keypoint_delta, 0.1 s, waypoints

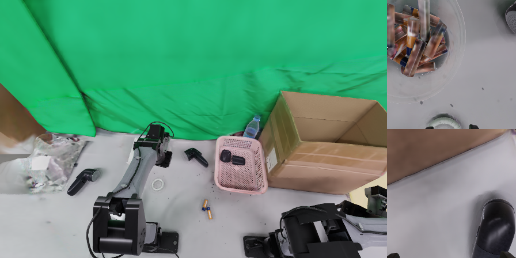R 541 629 135, 15 87 46, 88 10 -47, 81. L -133 702 374, 4 95 31, 98 3 -20, 29. Camera 817, 1 78 63, 100 -1 0

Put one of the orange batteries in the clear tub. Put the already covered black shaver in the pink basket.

R520540481512527459488513437 L566490440493501504483499496
